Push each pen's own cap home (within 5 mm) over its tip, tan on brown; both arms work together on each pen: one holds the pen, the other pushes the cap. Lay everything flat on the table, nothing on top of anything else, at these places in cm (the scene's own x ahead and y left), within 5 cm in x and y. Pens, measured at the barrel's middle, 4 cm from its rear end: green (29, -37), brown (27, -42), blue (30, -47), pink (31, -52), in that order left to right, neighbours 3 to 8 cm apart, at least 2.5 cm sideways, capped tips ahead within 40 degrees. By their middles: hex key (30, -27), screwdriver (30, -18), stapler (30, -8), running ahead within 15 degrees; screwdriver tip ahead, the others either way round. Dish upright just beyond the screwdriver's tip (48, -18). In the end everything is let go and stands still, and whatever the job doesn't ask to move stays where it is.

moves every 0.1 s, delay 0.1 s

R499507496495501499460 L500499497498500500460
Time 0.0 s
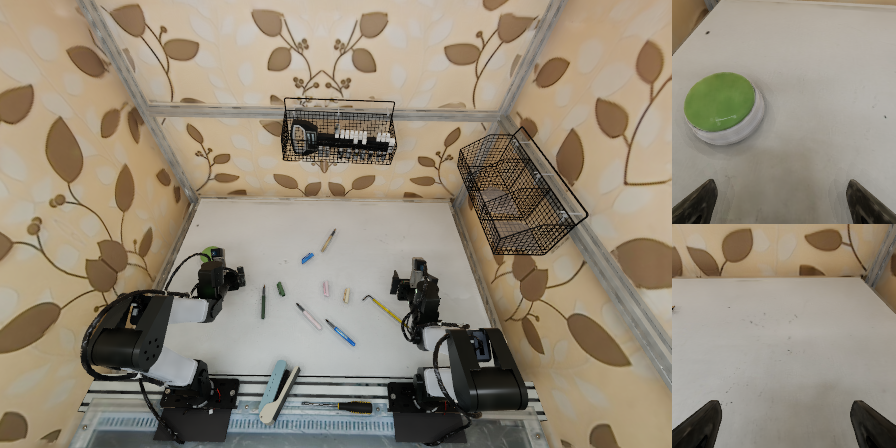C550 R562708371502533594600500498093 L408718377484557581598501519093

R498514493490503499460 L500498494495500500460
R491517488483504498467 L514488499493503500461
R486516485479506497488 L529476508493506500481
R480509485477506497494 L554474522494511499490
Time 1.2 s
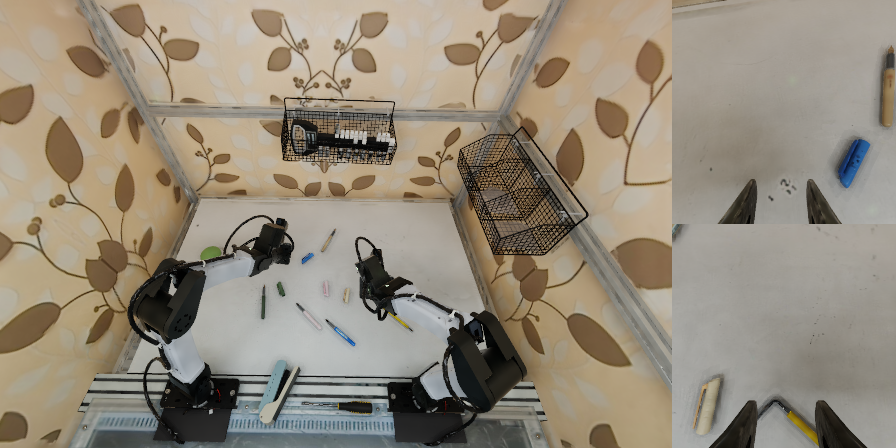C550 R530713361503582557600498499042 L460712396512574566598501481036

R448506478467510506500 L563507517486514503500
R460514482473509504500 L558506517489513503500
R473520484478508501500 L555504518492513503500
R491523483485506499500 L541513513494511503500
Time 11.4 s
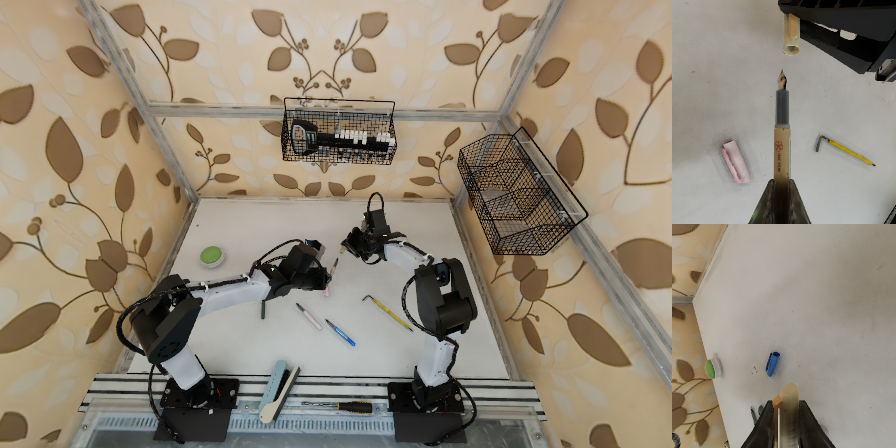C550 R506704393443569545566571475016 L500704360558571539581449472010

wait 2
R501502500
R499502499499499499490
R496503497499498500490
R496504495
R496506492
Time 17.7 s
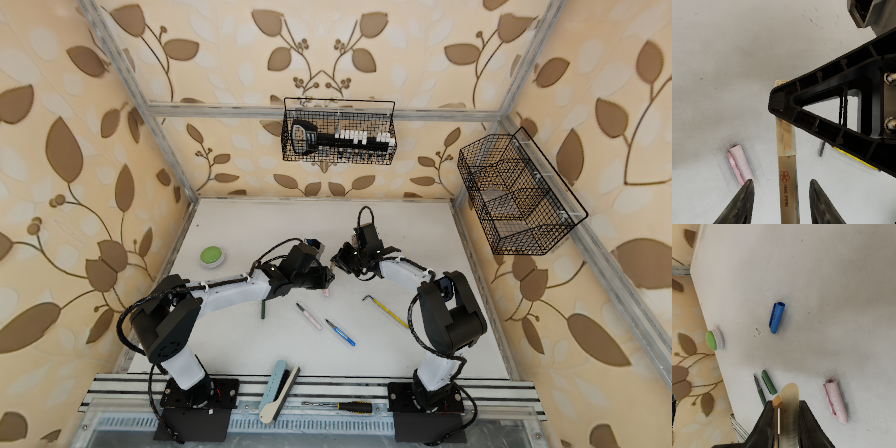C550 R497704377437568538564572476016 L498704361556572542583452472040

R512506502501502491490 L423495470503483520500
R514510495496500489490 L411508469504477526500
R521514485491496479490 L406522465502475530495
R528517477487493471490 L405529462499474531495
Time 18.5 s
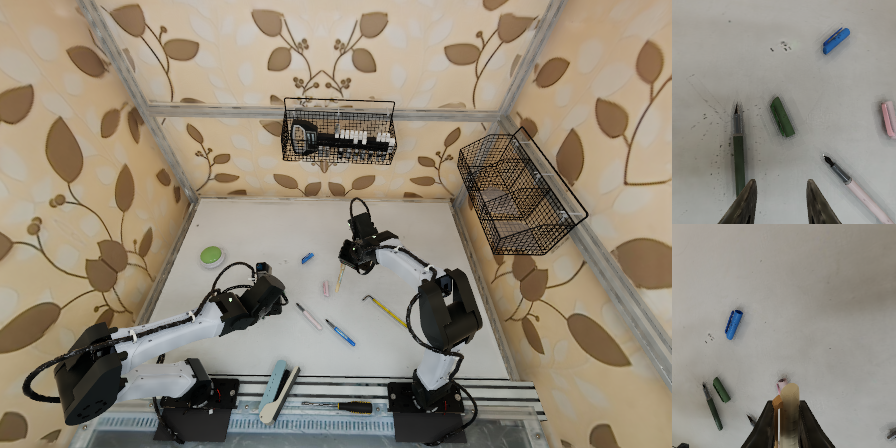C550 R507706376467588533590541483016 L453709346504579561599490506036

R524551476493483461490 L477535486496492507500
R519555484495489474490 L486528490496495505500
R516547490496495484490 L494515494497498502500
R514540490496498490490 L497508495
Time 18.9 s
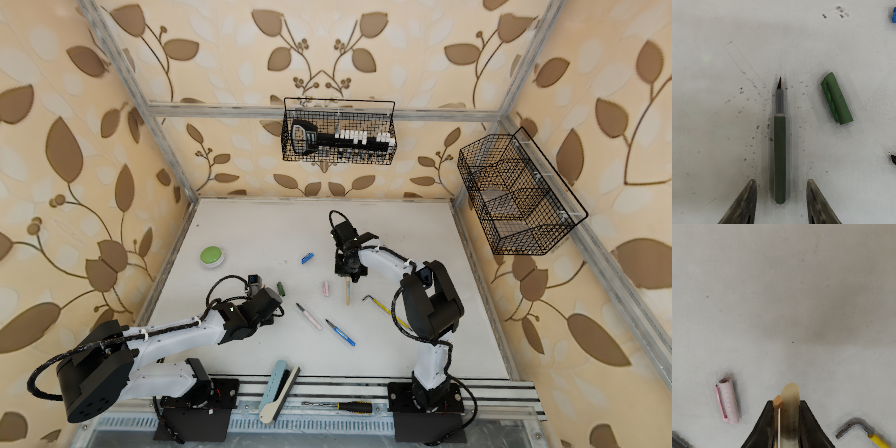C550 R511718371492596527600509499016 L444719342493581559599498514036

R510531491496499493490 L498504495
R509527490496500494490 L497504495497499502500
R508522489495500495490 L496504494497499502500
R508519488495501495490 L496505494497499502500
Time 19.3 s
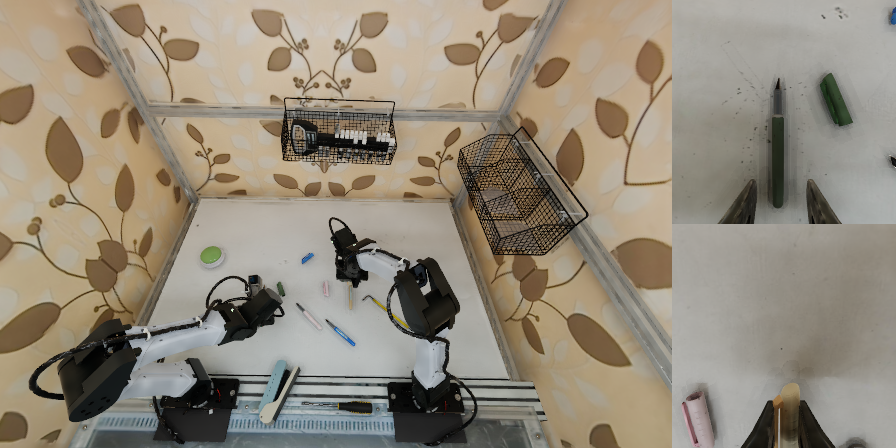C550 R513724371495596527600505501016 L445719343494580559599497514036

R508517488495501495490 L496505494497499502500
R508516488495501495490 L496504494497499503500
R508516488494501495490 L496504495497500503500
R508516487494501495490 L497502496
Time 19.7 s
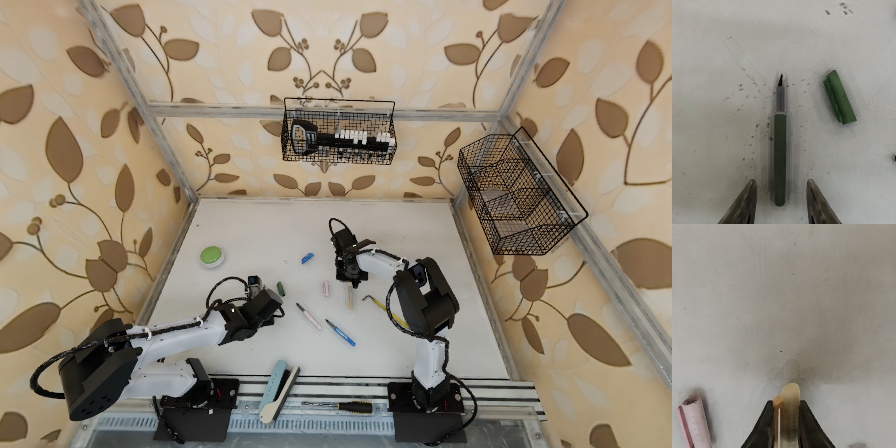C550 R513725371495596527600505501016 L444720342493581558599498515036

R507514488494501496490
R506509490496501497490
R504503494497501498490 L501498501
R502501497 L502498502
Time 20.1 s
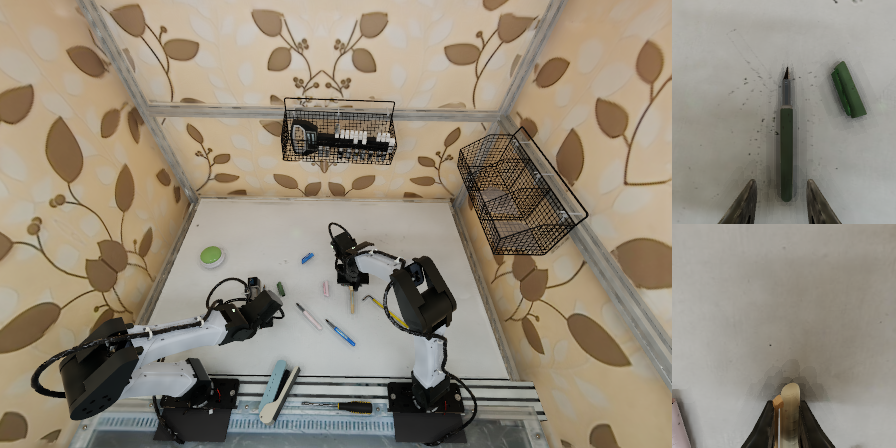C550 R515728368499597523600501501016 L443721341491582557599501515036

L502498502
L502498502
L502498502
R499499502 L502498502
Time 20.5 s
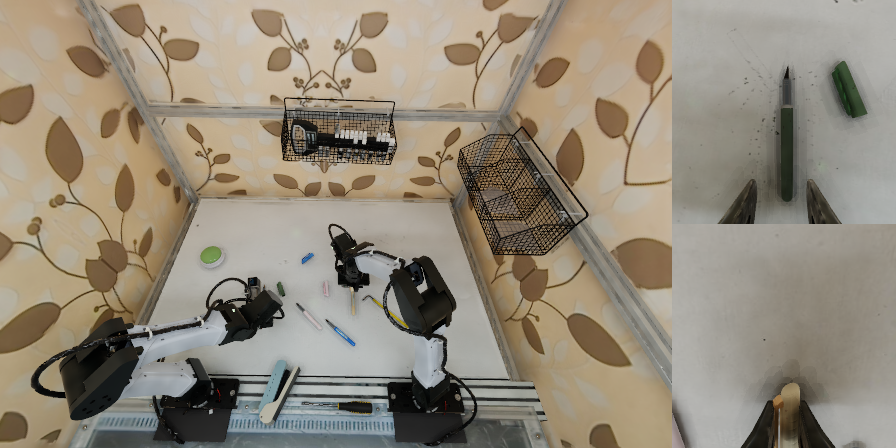C550 R516729367500598522600500500016 L443721341491582557599501515036

R499498502 L502498502
R499498502 L502498501
R499498502
R498498502
R499498502
R499498502
R499498502 L504504507502499498500
R499498502 L507508513503499496500
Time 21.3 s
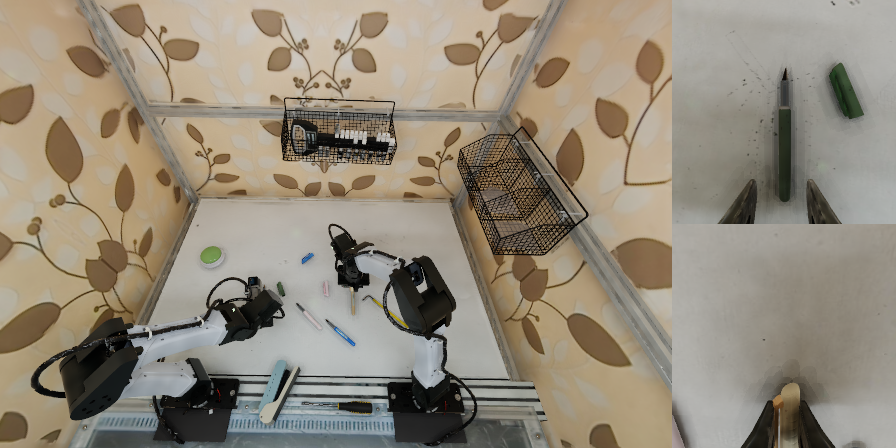C550 R515729367500598522600500500016 L444721341491582557599500515036

L506515515503499497500
L502521514
L497521508500500500500
L494520502498501501500
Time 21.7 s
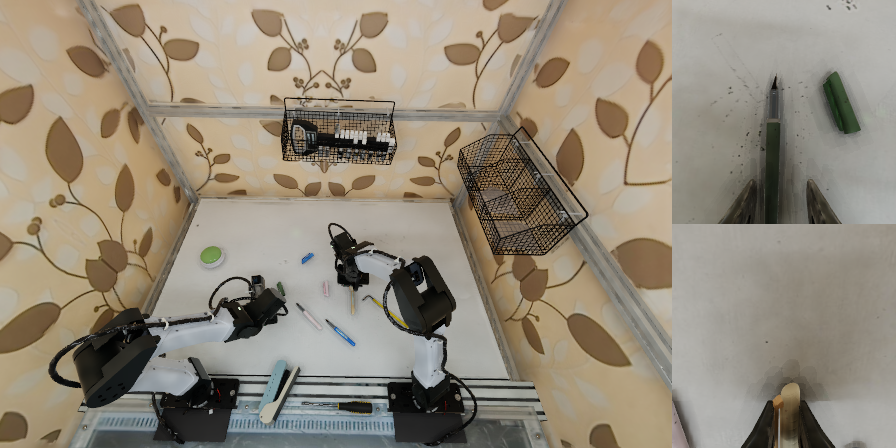C550 R515728368500598522600501500016 L445725345492581558599498516036

L496513500
L497509499
L497508497
L497508496
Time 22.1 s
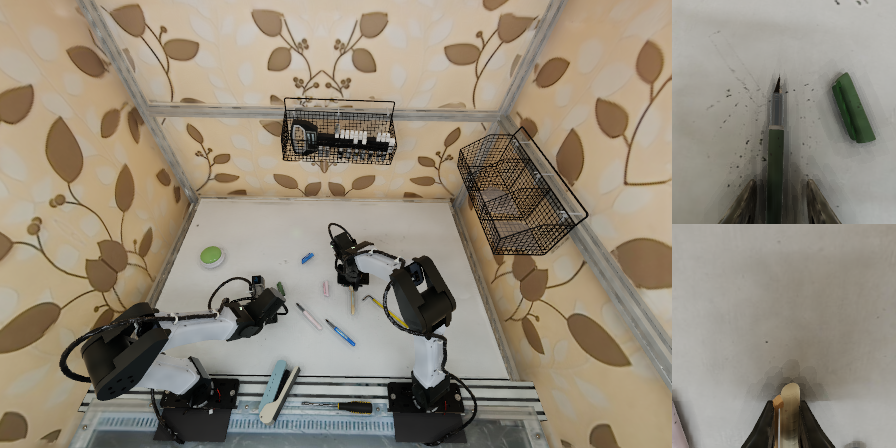C550 R515728368500598522600501500016 L445727346491580559599499517036

L497509495
L497509495497501500500
L498508495
L499505497
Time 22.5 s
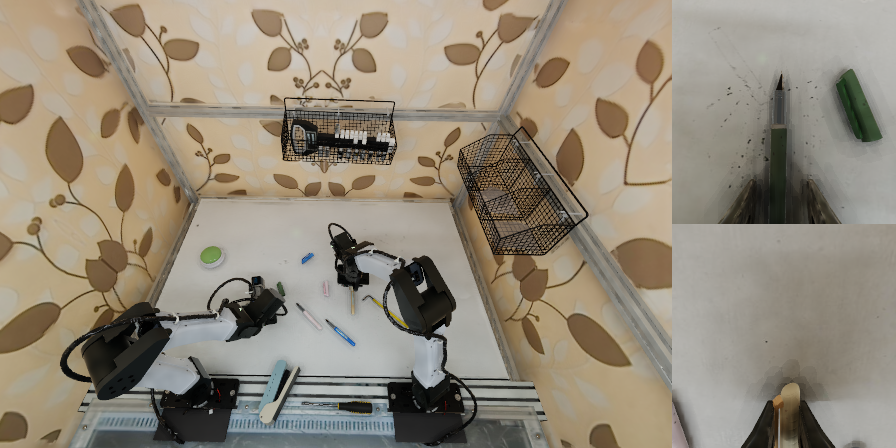C550 R515728368500598522600500500016 L444728346491581558599499516036

L499505497
L499505496
L498505496
L498505495
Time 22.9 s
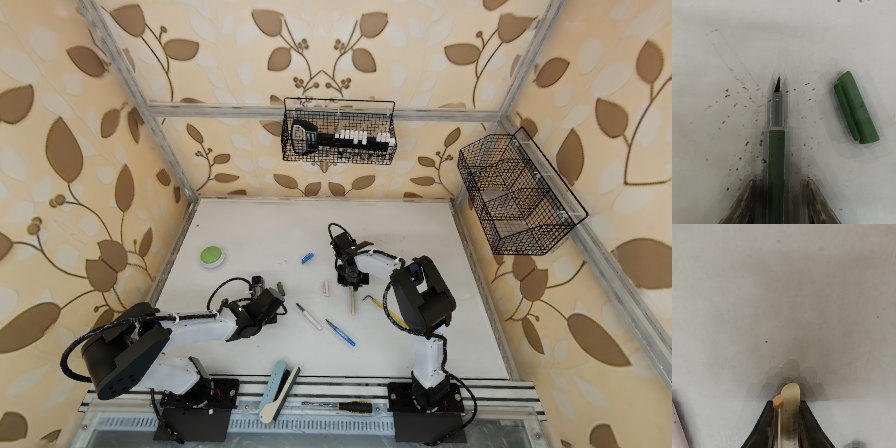C550 R515728368500598522600500500016 L444728346492580559599498516036

L498505495
L498505495
L498505495
L498505495
L498505495
R500500499500500500522 L498505495498500501463
R500500499500500500522 L498505495498500501463
R500500499500500500519 L500505495497501500484
R500499499 L500505495497501500490
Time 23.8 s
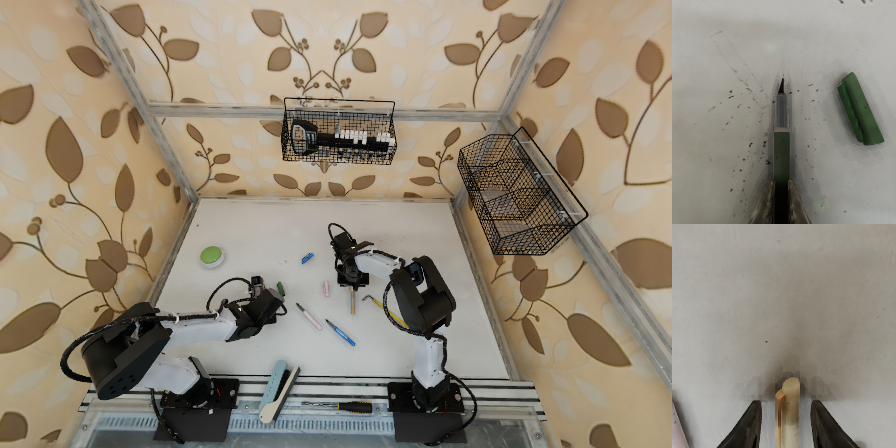C550 R515728368500598522600500500036 L444728346491580559599499516010

R503491496499500499500 L496497490495501502490
R505484492497500498500 L491489486492500505490
R494463496500498499500 L492467487494501500490
R482442501505496501500 L495445493497500495490
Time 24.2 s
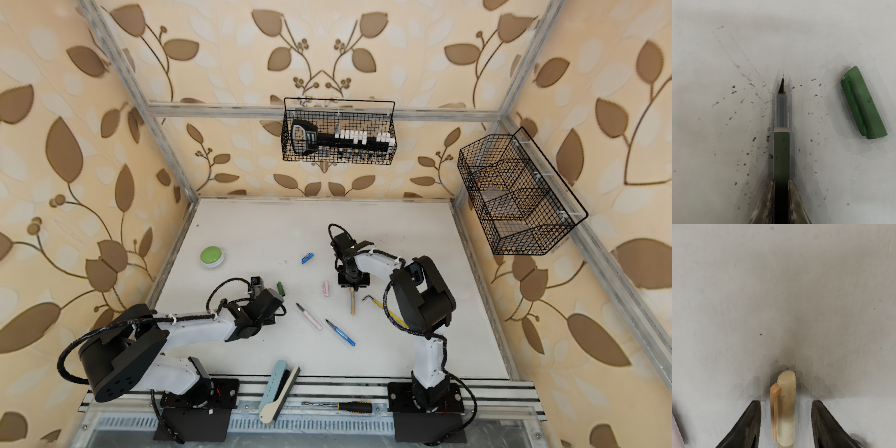C550 R516727366501598519600499500037 L443727344490582556599501515010

R455444499510491502500 L492439500503499485490
R437456492512487502500 L487445501505498480490
R425477485512484501500 L477465497504498482490
R423491484511484501500 L475478494504499484490
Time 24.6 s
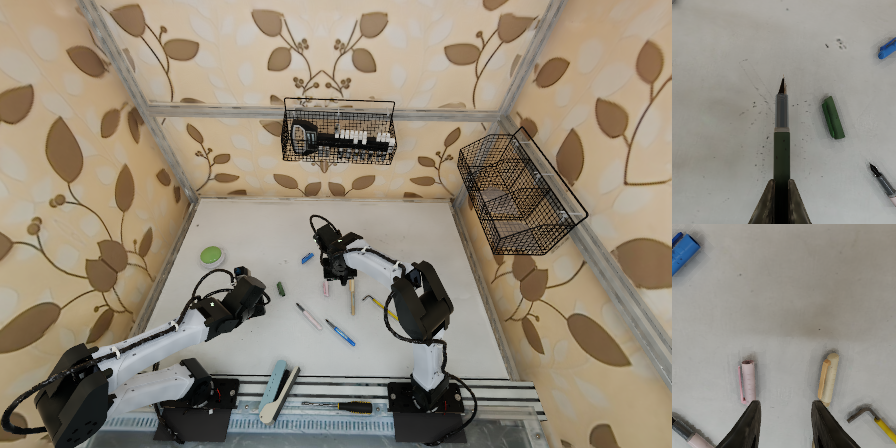C550 R500713366495596528599501513037 L439710345502580559597483519010

R423500489510485501500 L479488494503500490490
R422501493511485502500 L484489497504500494490
R420500496512486504500 L494490500504501497490
R420499496512485506500 L499492501503502499490
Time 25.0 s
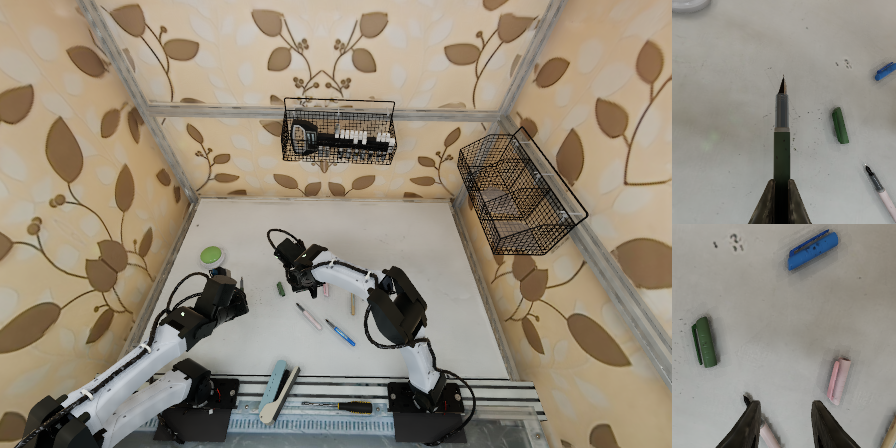C550 R474713360488593534595500532037 L431707344508578561593472524010

R439510499510489505500 L501492502503502500490
R459521502508492504500 L501491503503501500490
R482524505505497502500 L500491503503500500490
R494522507504499500500 L499491504504500500490
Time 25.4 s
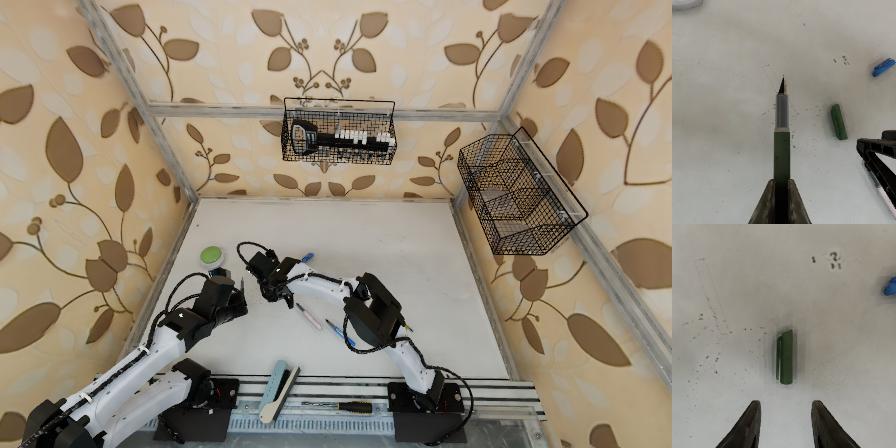C550 R455717356480591537590501544037 L432707343510579561593471522010

R499514506504500500500 L499491504504500500490
R499509505503500500500 L499491504503500500490
R499506506 L500493503
R499504506 L500495503
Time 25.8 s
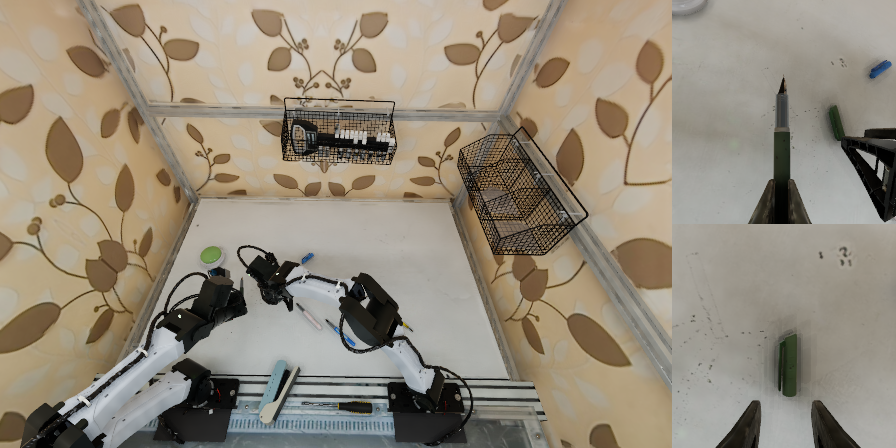C550 R455721357480590538589501545037 L432706343510578562593471521010

R499504505 L501495503
R499505505 L500495503
R500505504 L500496502
R501505502 L500498501
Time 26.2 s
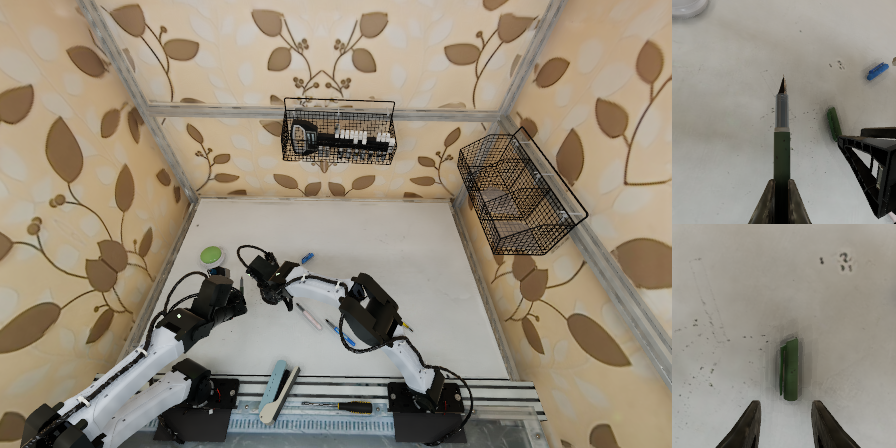C550 R454721357479590539589501545037 L432705344511577563593470521010

R501503501
hold
hold
hold
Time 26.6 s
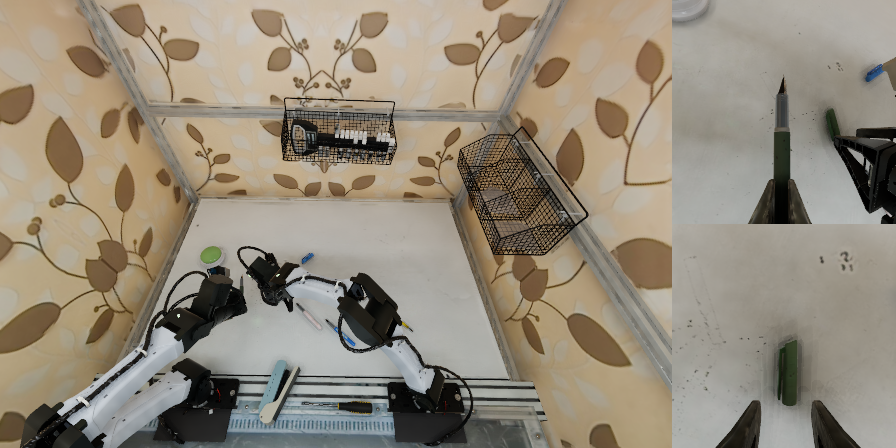C550 R455722358480589540589500545037 L432705344511577563593470521010

hold
R498504504
R496509508501501501500
R494516511
R493518513
R494514512
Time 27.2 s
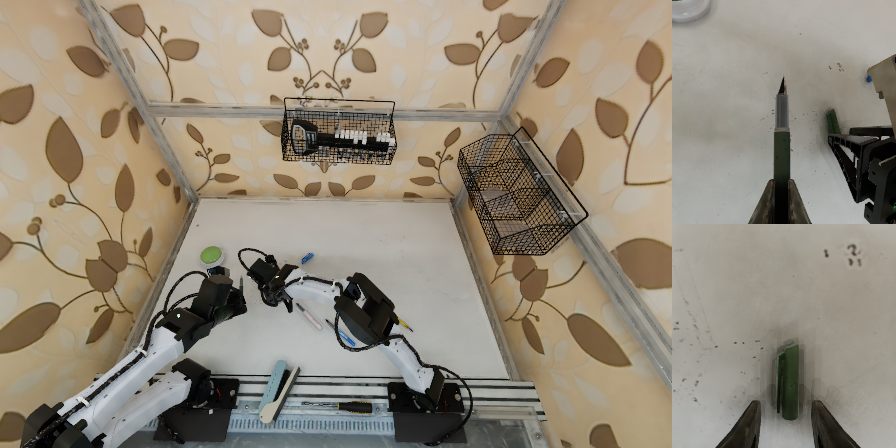C550 R454727359481590540589499545037 L432705344510577563593470521010

R495508510501501502500
R496503507
R498503505
R499503504
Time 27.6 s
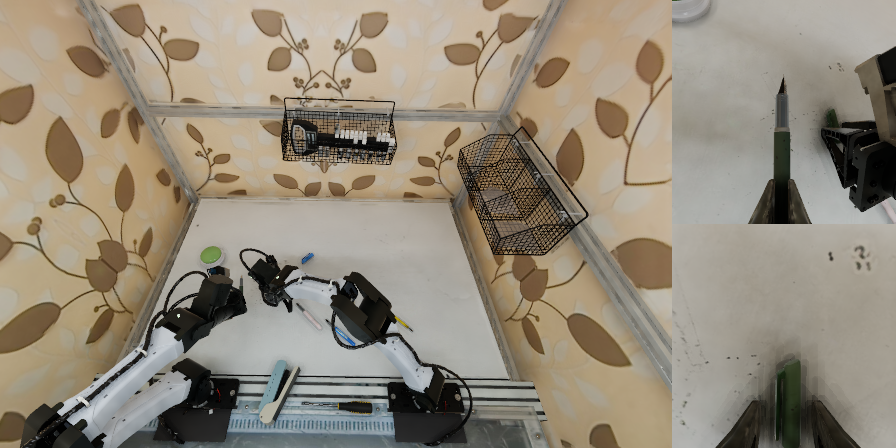C550 R453729361480589541590500544037 L432705344510577563593470521010

R499503503
R499503503
R500503502
R501503501
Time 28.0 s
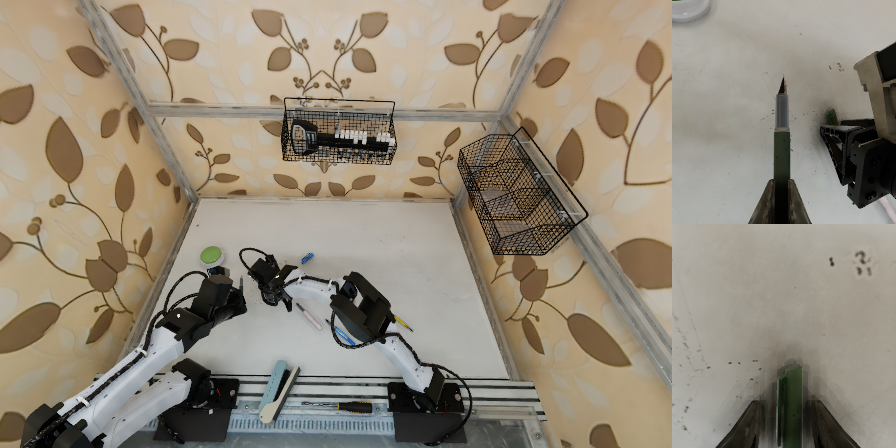C550 R452729362479589541590500544037 L432705344510577563593470521010

R502503500
R502503499
R502503499
R502503499
R502503499
R502503499
R502503499
R502503499
R502503499499500499462
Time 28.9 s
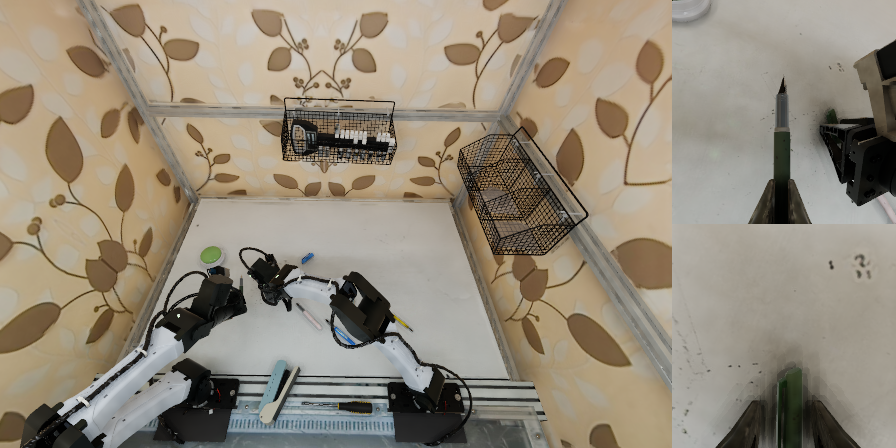C550 R452729362479589542590500544037 L432705344510577563593470521010

R502503499499500499462
R502504497498500499483
R502503497499499499484
R504494495498499497484
R507485493497499496490
R503463493494499503490 L504499501501498500490
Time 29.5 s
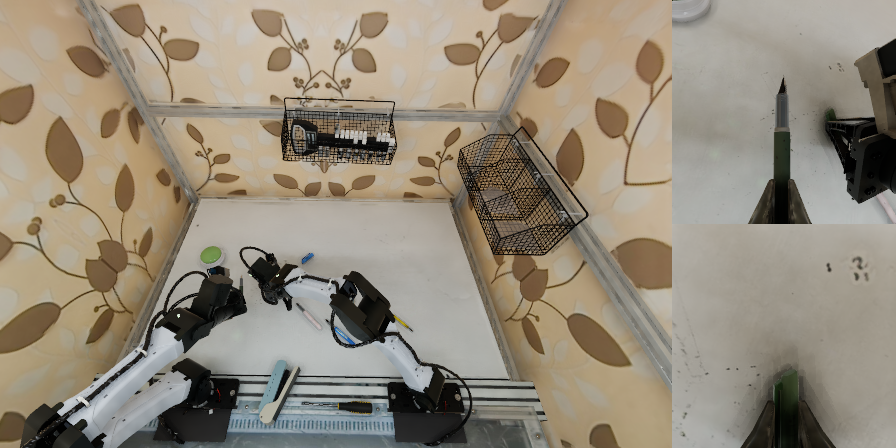C550 R453729362480589541590500544017 L432705344510577563593470521010

R497441495492498511490 L508498501502497500490
R486425505489497534490 L524496501504496497490
R477409516487496556490 L537494502505493495490
R482408523487498566490 L555494501505492490490
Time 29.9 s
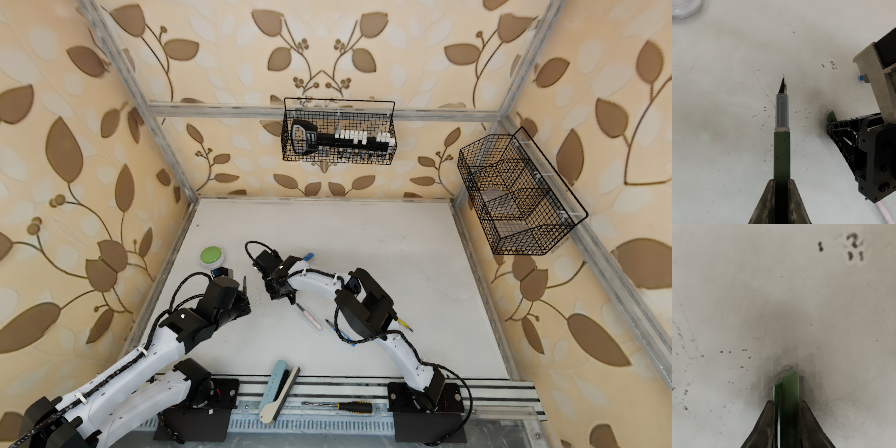C550 R456726361474592528590512542017 L437704343511576564593470520010

R484413529489500569490 L566492502506489486490
R486427524492500563490 L571491501506487483490
R487436517493500557490 L572492500506486482490
R487441510496500546490 L564492501505486482490
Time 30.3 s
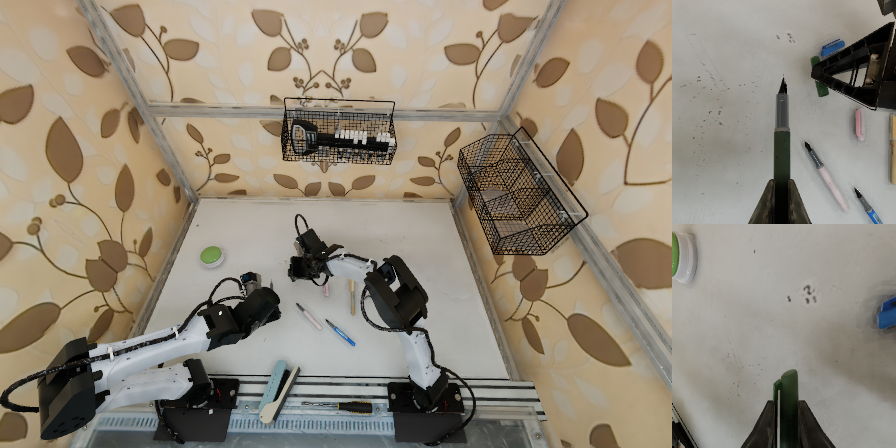C550 R461718370435573518575561524017 L459705340516576563591464521010

R488439508499501539490 L556493502503487484490
R488440502503500530490 L533496508502489488490
R489444495505499522490 L516497512502492493490
R488444496508498517490 L502499509502494496490
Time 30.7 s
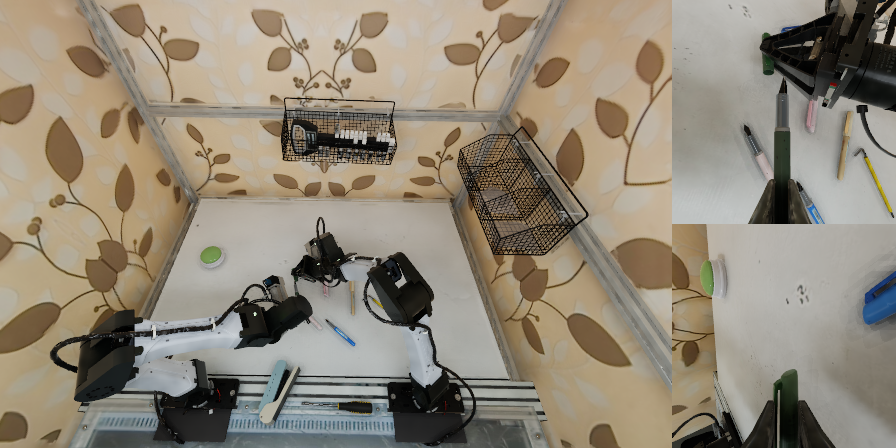C550 R462718371420558514559580509017 L477704340520573566583452527010

R487442500510498515490 L499500507502496499490
R486443503512498514490 L498501504
R487446503511497512490 L498501504
R488449502511497511490 L498501504
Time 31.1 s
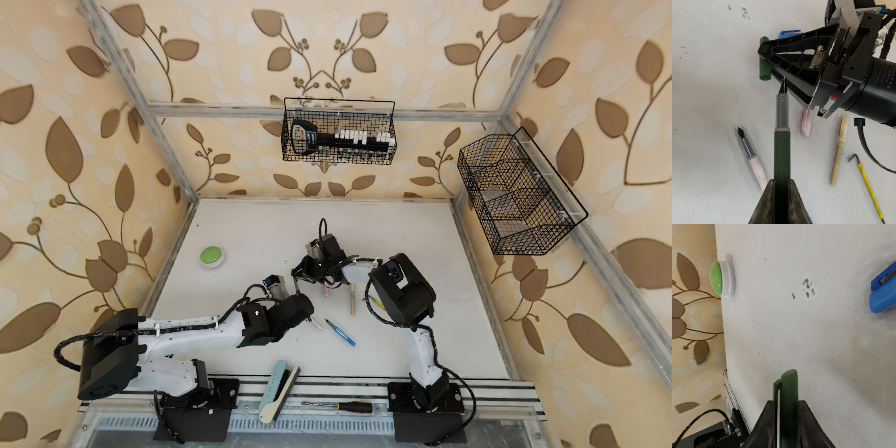C550 R462716370417554514556583507017 L478703341520572567581450530010

R488450502511497511490 L498501503
R489453503511498510490 L498501503
R492463503509499508490 L498501502
R495478501505499505490 L499501501
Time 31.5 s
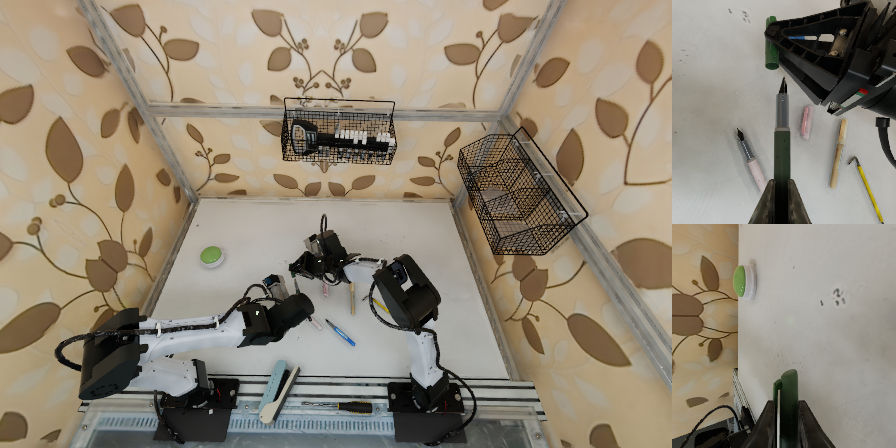C550 R460707371414548516550586513017 L477703342519571568581449530010

R497493499
R498503498 L499502499
R499504498
R499504499
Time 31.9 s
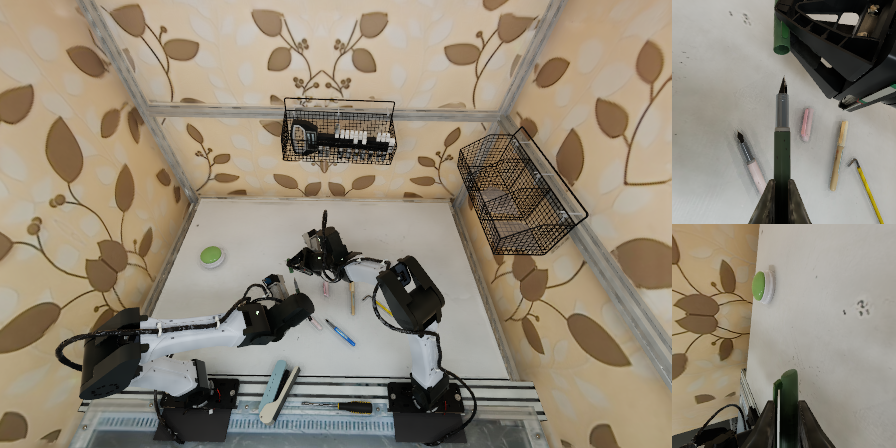C550 R459703371412544517546587517017 L477703342519571568581449530010

R500504500
R500504500
R500504500
R501504500
R501504500
R500504500
R500504500
R503504498
R506504496498500499490
R507504494
R507503492
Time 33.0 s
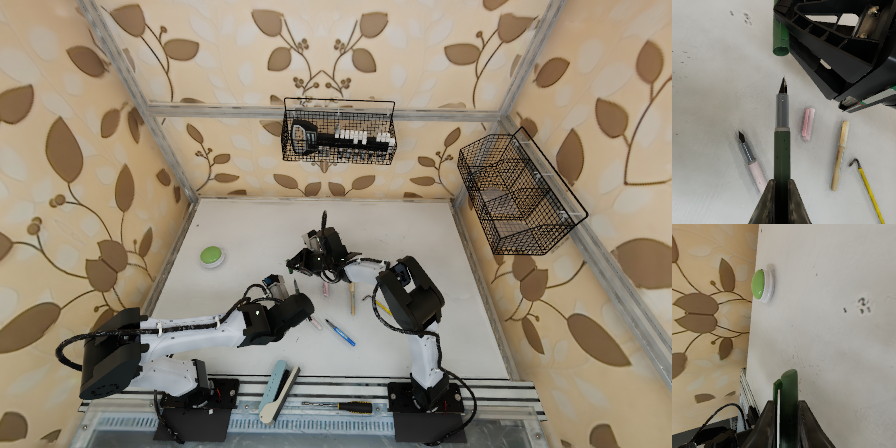C550 R459703371412544517547587516017 L477704342519571568581450530010

R506500494
R505496496
R503492498
R503491498
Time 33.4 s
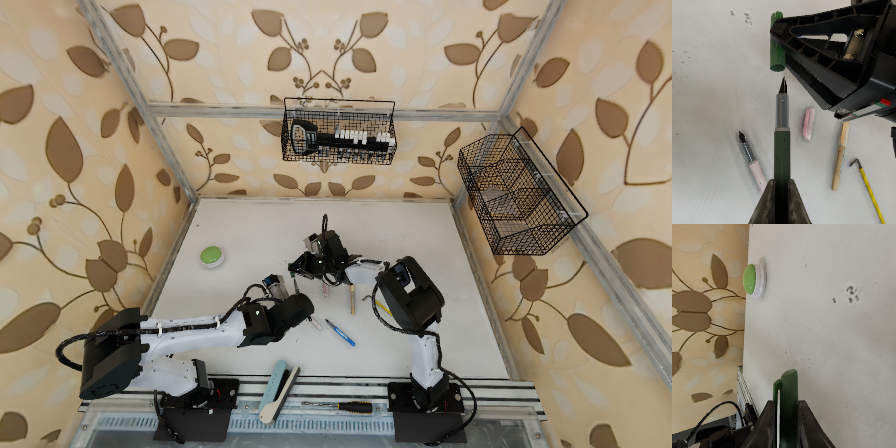C550 R461706369413546516548586514017 L477704342519571568581450530010

R503490499
R503490499
R502491500
R502494499
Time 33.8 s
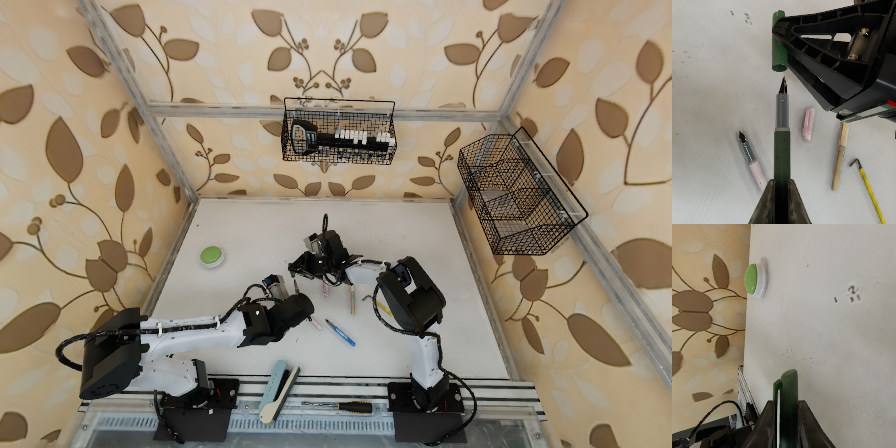C550 R461705369412546516548587515017 L477704342519571568581450530010

R501498500
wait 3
R500500499
R501500498501501500490
R503499494
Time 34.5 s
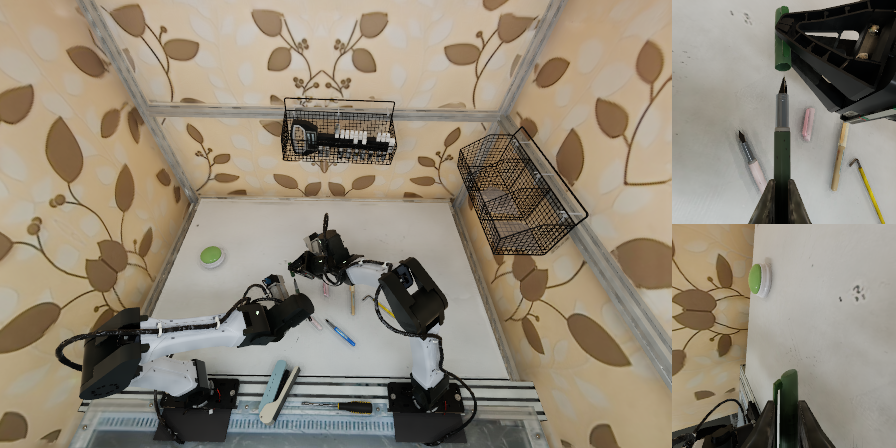C550 R461704368412545516547587515017 L477704342519571568581450530010

R504498492
R506498488
R506498485
R508498480
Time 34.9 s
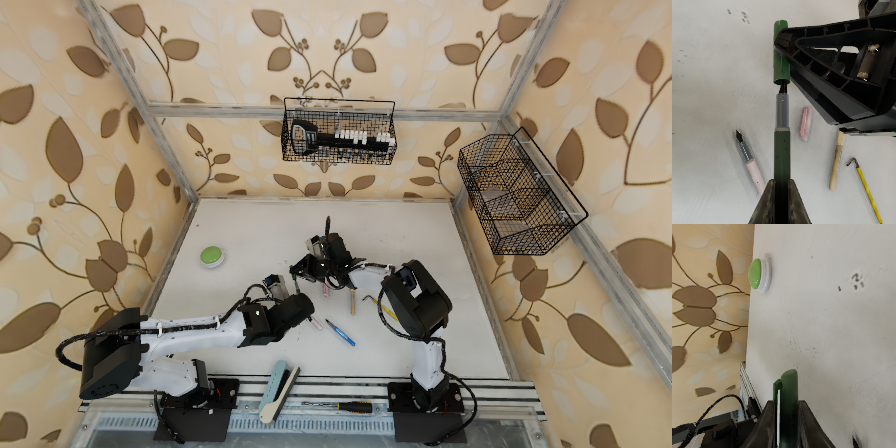C550 R463704364412545516547587515017 L478703342520570568580449530010

R509499477 L498501500
R510499474 L497500510499501500490
R511499471 L494500521499502500490
R510500473 L490501526500502501490
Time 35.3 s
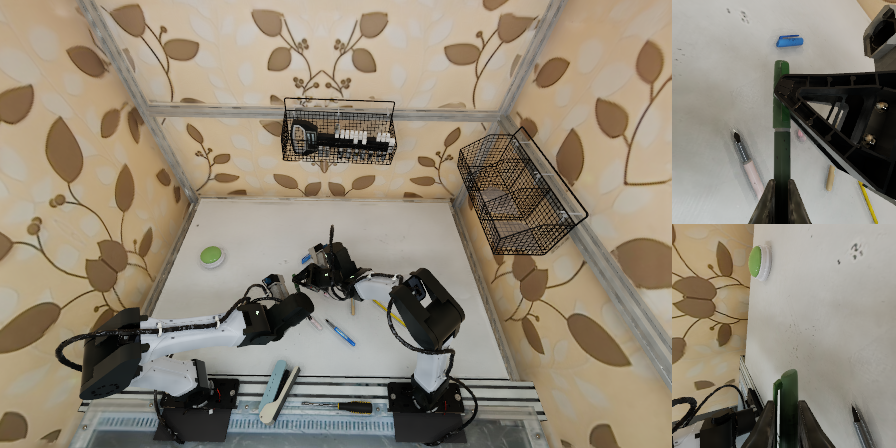C550 R466704357413545518548587515017 L478703342522571567580448529010

R507500464499497500490 L481501535502497503490
R501500464497493501490 L477500533503493503490
R495500464496489501490 L474500532505488504490
R483501481495486502490 L477499514506484504490
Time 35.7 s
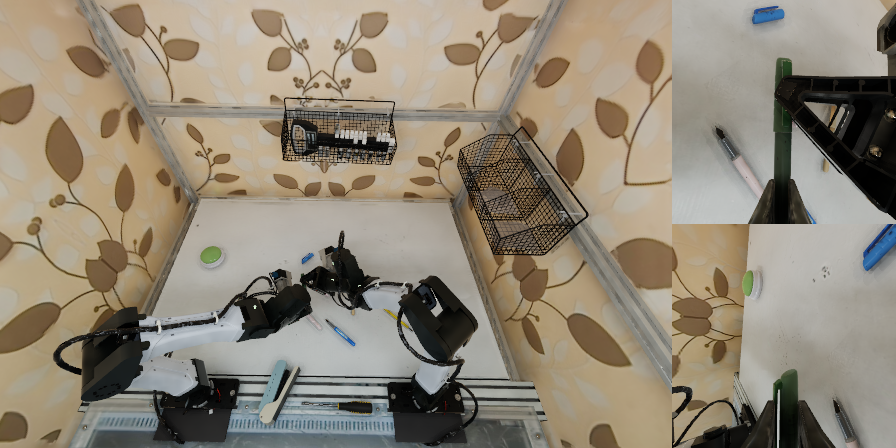C550 R472704358417546531551585512017 L482704342532574559583448520010

R476500497495485502490 L482499496506482504490
R476500496495485502490 L481499498506482504490
R482501496495489502490 L483500500505486504490
R491502497496495501490 L489501501502492502490
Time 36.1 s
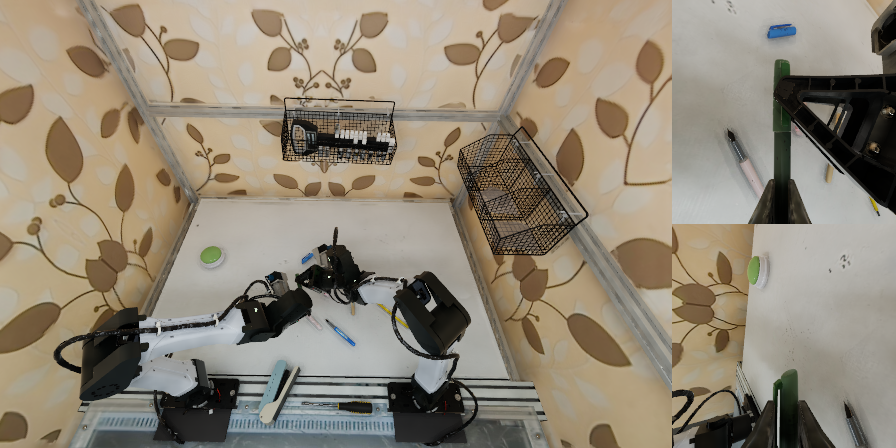C550 R468703357413545522548586517017 L479703343524572565581448527010

R494503498496497500490 L491502502502495503490
R494503500496498500490 L492502502501496503490
R495503500496498500490 L492502502501497503490
R496504499497499500490 L493502501501497503490
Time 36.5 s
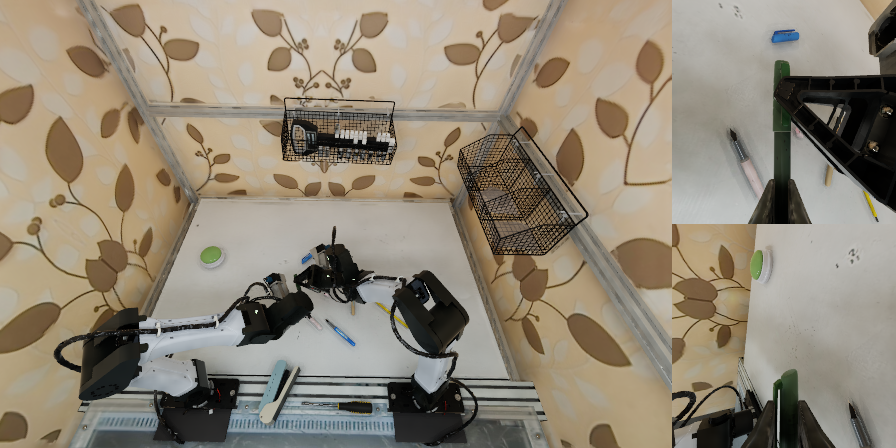C550 R467703357412544519547586517017 L479703343522571567580448529010

R498503499 L495502501500499503490
R499503499 L496502500
R500503499 L497502501
R501502500 L497502501
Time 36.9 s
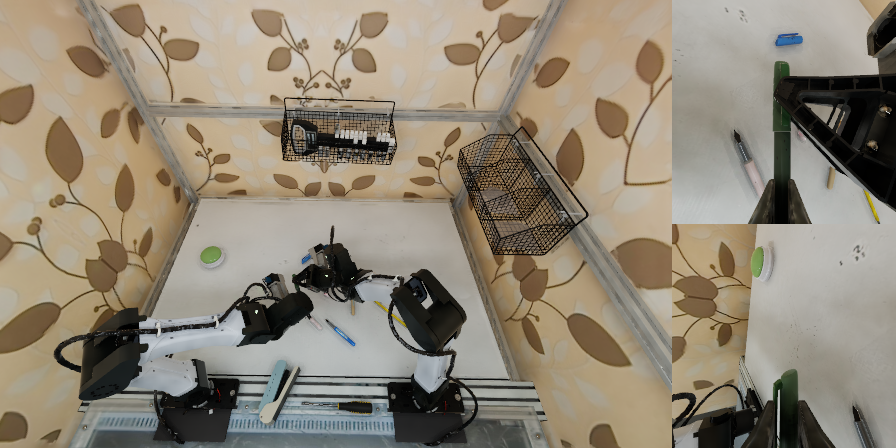C550 R466703357412544518547587517017 L478703343521571567580448530010

R501502500 L498501501
L498501501
L498501501
L498501501
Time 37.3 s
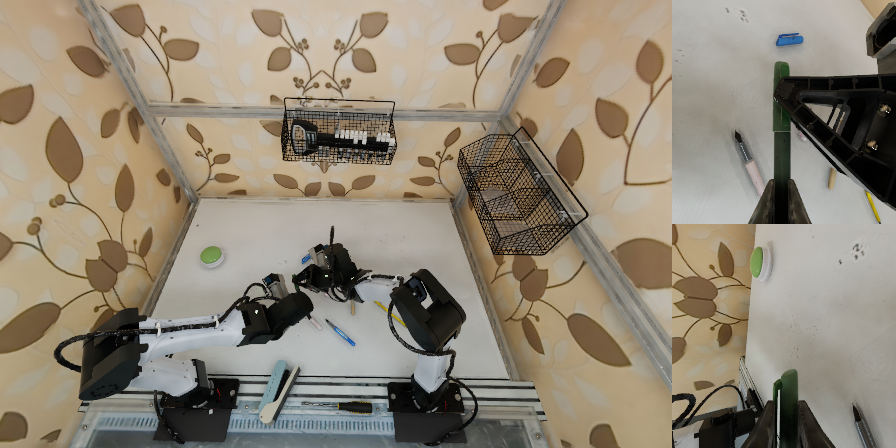C550 R466703357412544517547587516017 L478703343521571567580448530010

L498501501
hold
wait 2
R501501500500500499526
R501500499500500499526
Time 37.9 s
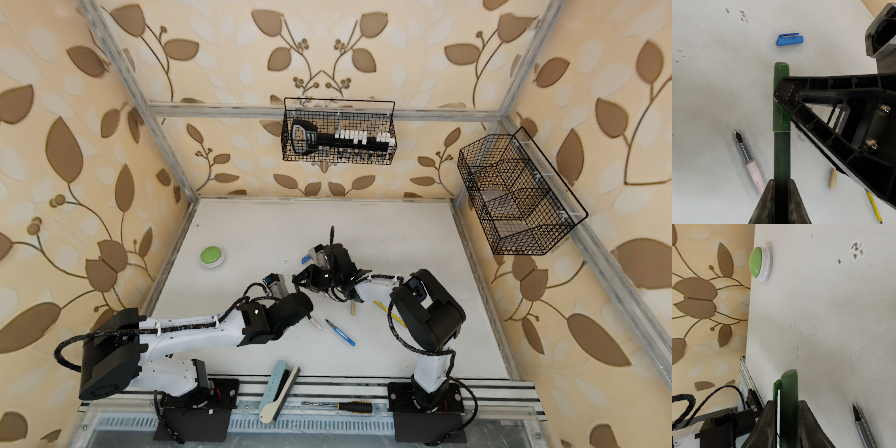C550 R466703357412544517547587515018 L477703342520571567581449529010

R502500499500500499521
R501497502503500500500 L511497497500502495490
R508493501504500500500 L515496496500503493490
R515491500503500500500 L515496497500502493490
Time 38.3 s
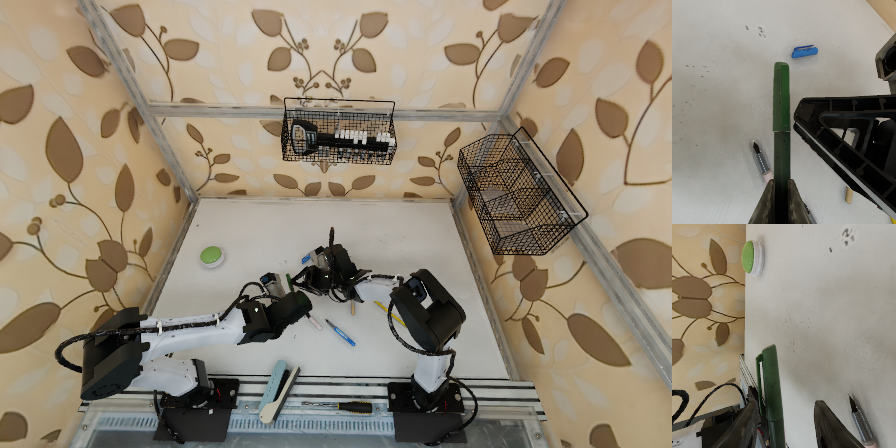C550 R466705355413547515549587511041 L473705344513572568583455532010

R535490493503500495500 L514496498500502493490
R555490489504502491500 L511497498499502494490
R574496487508504483500 L512500500497503498490
R584503486512506476500 L514504501496505503490
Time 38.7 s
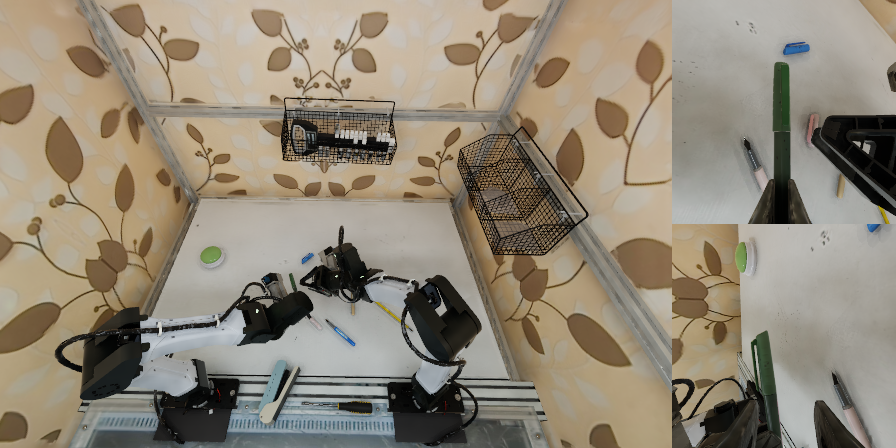C550 R477702353416551516553585508041 L475704343517571569582452530010

R589511485514506471495 L524507507494509512490
R593517485515506468495 L532507512493513520490
R594519485516504467500 L539507516493516526490
R594519484516503466500 L538509517493518529490
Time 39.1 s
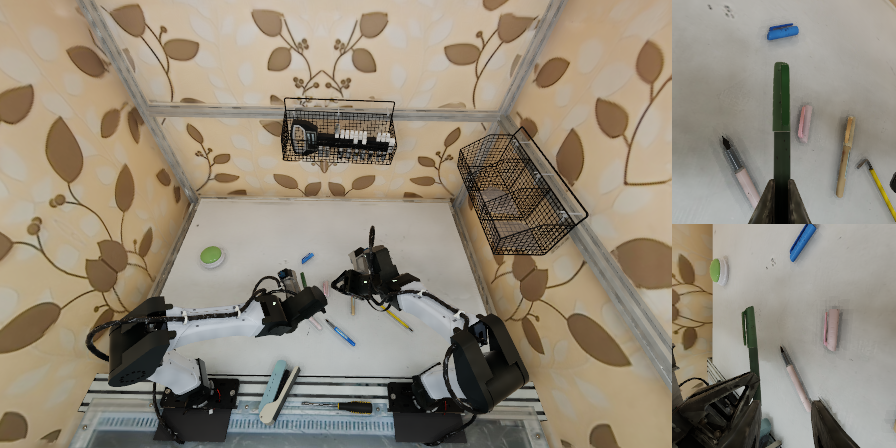C550 R503700350429564530569571512037 L485706346514576564588461526010

R592518484516502466500 L540512519495519529490
R591516484515501466500 L542514520497520528490
R589515485515500466500 L534528515498517524490
R587514486515500466500 L525539510499515520490
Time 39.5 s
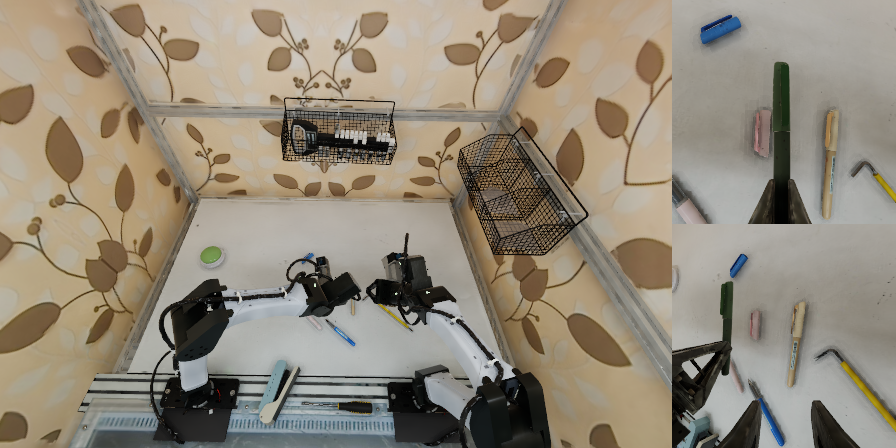C550 R531701348450574546586549515037 L502711354507580560598482511010

R576513487513498468500 L508541503499510516490
R567512489511497471500 L500533502500506510490
R549511491507495476500 L499519503501503505490
R536512493505495480500 L498512503501501503490
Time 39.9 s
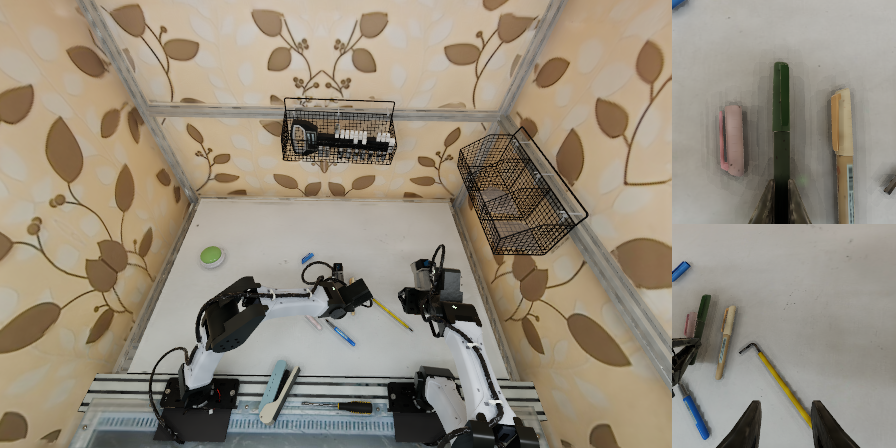C550 R555701346472576559596524515037 L506724355502582557600496502010

R519511494502495486500 L495510502501501504490
R511509496501495490500 L493510501500500505490
R508508497500497492500 L493508500500500505490
R507507498500498493500 L493505500500500504490
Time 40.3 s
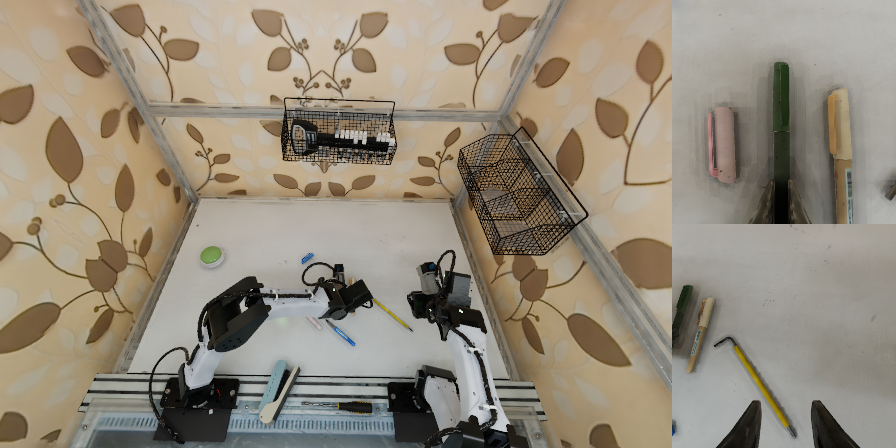C550 R560702344476576560597515519037 L507726355503582557600496501010

R507507498500499494500 L493505501501500504490
R507507498500500495500 L493504501501500504490
R506506498500500496500 L494504501501500504490
R505503500500500497500 L495503501501500503490
